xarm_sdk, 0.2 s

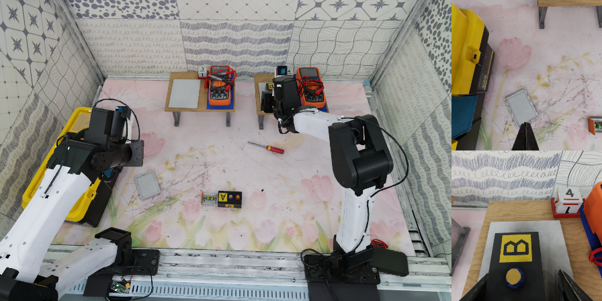R 545 -144 129, 85 5 -53, 5 -100 -2, 66. L 254 275 212, 57 -1 -82, 0 -100 1, 0. Camera -143 -3 863, 53 3 -85, 3 -100 -2
right.set_servo_cartesian([545.5, -143.7, 129.3, -178.2, -58.0, 1.4])
right.set_gripper_position(602)
left.set_servo_cartesian([254.3, 274.8, 211.9, 179.6, -34.9, 0.1])
left.set_gripper_position(0)

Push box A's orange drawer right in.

right.set_servo_cartesian([546.7, -142.0, 132.3, -177.6, -58.9, 1.2])
right.set_gripper_position(606)
left.set_servo_cartesian([254.3, 275.0, 211.9, 179.7, -34.9, 0.1])
